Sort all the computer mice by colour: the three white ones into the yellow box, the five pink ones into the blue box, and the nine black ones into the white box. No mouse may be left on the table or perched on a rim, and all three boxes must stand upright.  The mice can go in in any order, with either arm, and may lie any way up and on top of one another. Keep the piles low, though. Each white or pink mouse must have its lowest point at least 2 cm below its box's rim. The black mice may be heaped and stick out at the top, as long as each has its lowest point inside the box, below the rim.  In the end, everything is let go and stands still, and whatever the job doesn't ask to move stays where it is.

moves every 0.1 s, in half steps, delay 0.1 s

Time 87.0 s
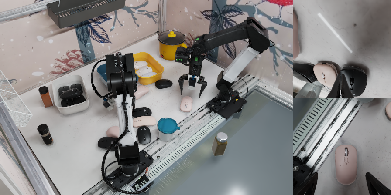C543 R551690468488589456404501528086 L482705449523595478502522598004

L531520509494504502500
L545518520494502502500
L550514530
L550514532
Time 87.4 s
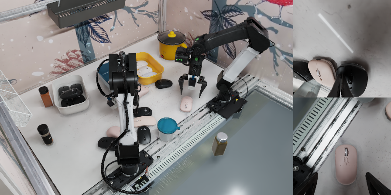C543 R551690468488589456404501528086 L487705452521595477504523597004

L550516526
L539518517494496500500
L527520508494498500500
L518492503496498500500
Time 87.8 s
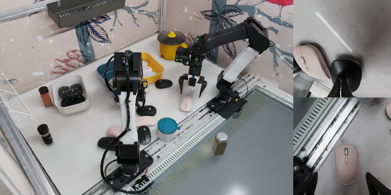C543 R551690468488589456404501528086 L493705456521595478504522597004

L514466503498498500500
L535448517517496517540
L554438524533494535540
L556454523535494537540
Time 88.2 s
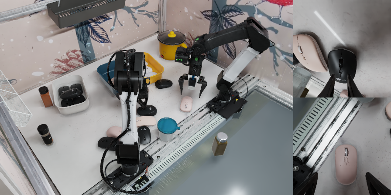C543 R551690468488589456404501528086 L499699458517597483503517599043

L540476527529492534535
L504502522516488525525
L484512519509488519508
L485510515505492512500
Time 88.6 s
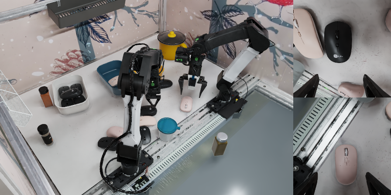C543 R551690468488589456404501528086 L507694460506600495500505600078

L487510511503496508500
L489510509504498506500
L491510509504500506500
L491510509504500506500
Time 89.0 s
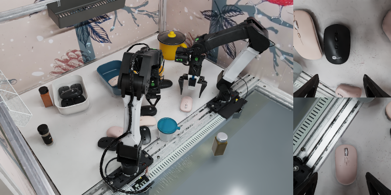C543 R551690468488589456404501528086 L506694460505600496498504600078

L491510507502500506500
L491510507502500506500
L491510507502500506500
L492510505502502506500
L491510507502502506500
L491510507502502506500
L491510507502502506500
L492510505502502506500
L492510505502502506500
L494510506
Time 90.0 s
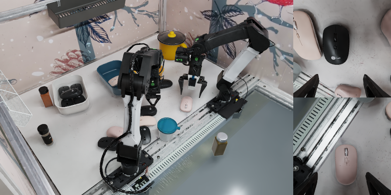C543 R551690468488589456404501528086 L506694461504600496498504600078

L494510506
L494510504
L496510504
L496510504
L496510504
L494510504
L494510504
L496510502
L496510502
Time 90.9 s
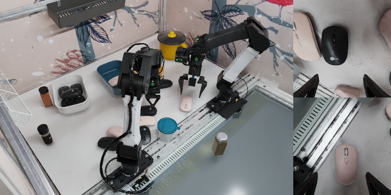C543 R551690468488589456404501528086 L506694461503600497498503600078

L496510502
L498514496499502516491
L501520490498504528491
L501526484497504540494
L502528480496504546500
L491526483497500538500
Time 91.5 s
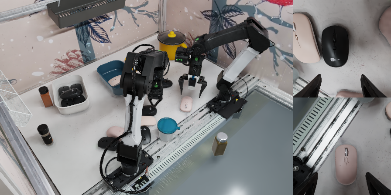C543 R551690468488589456404501528086 L508697460490599497501503600069

L485522489498498530500
L482516495499496518500
L482516495499496514500
L485516493497498510500
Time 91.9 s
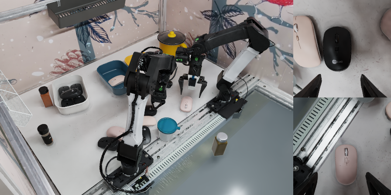C543 R551690468488589456404501528086 L508699459481598498501502600069

L487516491497498508500
L489516491496500506500
L491516493496500506500
L492514493498500506500
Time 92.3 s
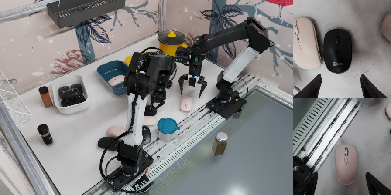C543 R551690468488589456404501528086 L508700459480598498500502600069

L492514493498500506500
L491514493498500506500
L491512493496500506500
L491512493496500506500
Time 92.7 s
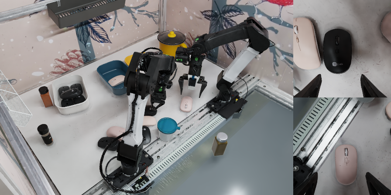C543 R551690468488589456404501528086 L508700459479598498500502600069

L492512493496500506500
L492512493496500506500
L492512493496500506500
L492510493496500506500
L492510493498500506500
L492508493
L492508493
L494508494
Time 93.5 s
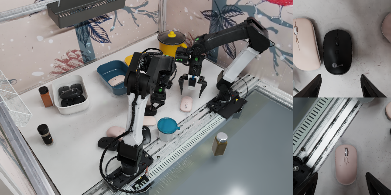C543 R551690468488589456404501528086 L507701459478598498500502600069

L494508494
L494506494
L494506496
L494506494
L494506494
L494506494
L494506494
L494506494
L496506496
L498504498
hold
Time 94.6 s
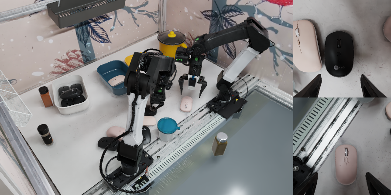C543 R551690468488589456404501528086 L506701458477597497500503600069

hold
L498482496498500500512
L499462490498500500512
L487452459493530491507
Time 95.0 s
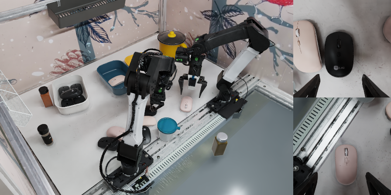C543 R551690468488589456404501528086 L506701458477597496500504600080

L479442430487562483500
L475450410484590475500
L479462412482608469500
L482480422485616467500
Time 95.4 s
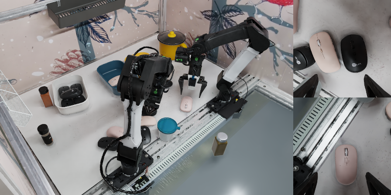C543 R551690468488589456404501528086 L503695447481598497527509596080

L487490431489622465500
L491490433495626463500
L493486435501628462500
L495486437507620464500
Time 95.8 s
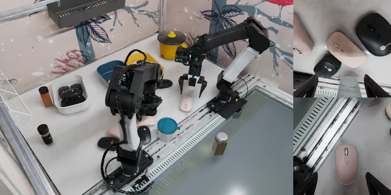C543 R551690468488589456404501528086 L497694430494600495579508561080

L497486438509610467500
L500488450508586473500
L503488460508564479500
L508492479505542484500
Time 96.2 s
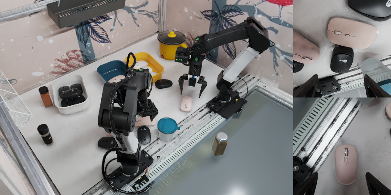C543 R551690468488589456404501528086 L494692420504600498597497523080

L509492489503526486500
L510492499503514488500
L508492501503508490500
L510492503505506490500
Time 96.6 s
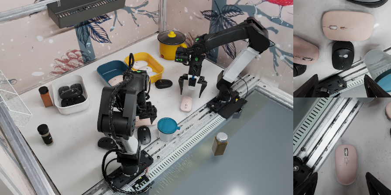C543 R551690468488589456404501528086 L494692419505600497599495514080

L508492503505504490500
L508492503505502490500
L508492503505502492500
L510492503505502492500
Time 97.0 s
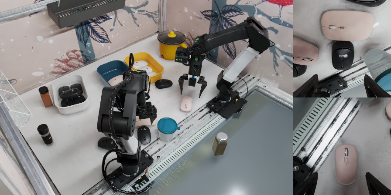C543 R551690468488589456404501528086 L494692419506600497599495513080

L510492503505502492500
L510492503505502492500
L510492503505502492500
L510492503505502492500
L508494503503502492500
L506496502502502494500
L504498502
L502498504
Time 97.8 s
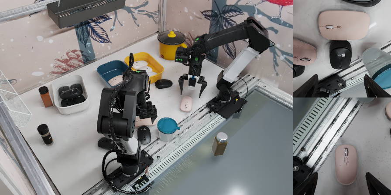C543 R551690468488589456404501528086 L495692419508600498599492512080

hold
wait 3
L502524520508500497500
L505552537514500497500
L505580533512500497500
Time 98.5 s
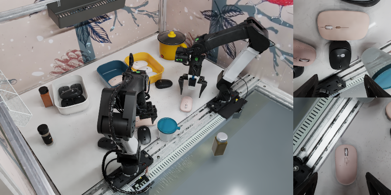C543 R551690468488589456404501528086 L495695419509600499599491511080

L506592531510502499500
L506580529510502499500
L506564531512500499500
L505538516506500498500
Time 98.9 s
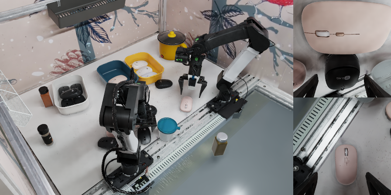C543 R551690468488589456404501528086 L495708419509600498599491511080

L500524498500500500500
L500514494498500500465
L501512492496500500465
L500510494498500500482
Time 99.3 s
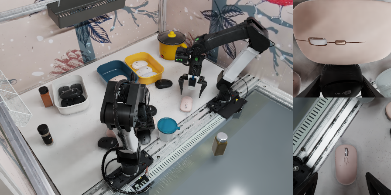C543 R551690468488589456404501528086 L495710420509600500599491511060

L500510494498500500486
L503510492496500500486
L503510492496500500486
L500480496500500500490
L498450498
L469414514498490500490
L441390529496480500490
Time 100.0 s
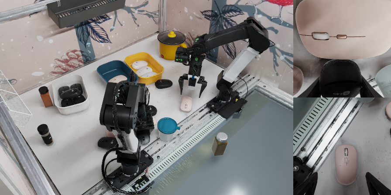C543 R551690468488589456404501528086 L494705420509600500599491512060

L398404548494456504490
L374428550488442505490
L362454551484424503490
L357464559488414503490
